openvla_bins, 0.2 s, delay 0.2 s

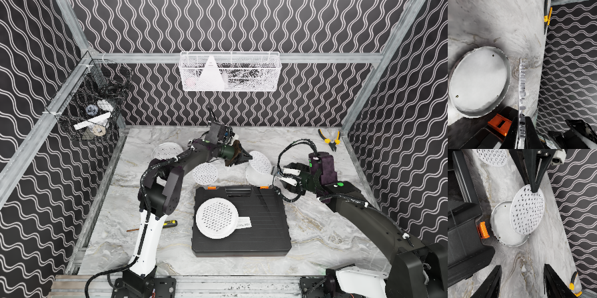R 225 93 848, -41 -10 91, 29 -96 3, 49. L 103 36 947, 87 24 42, 47 -60 -64, 10. Camera 879, 0 -64 -77

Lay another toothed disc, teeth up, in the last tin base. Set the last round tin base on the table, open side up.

125 135 121 172 105 102 158 128 128 128 128 128 128 11
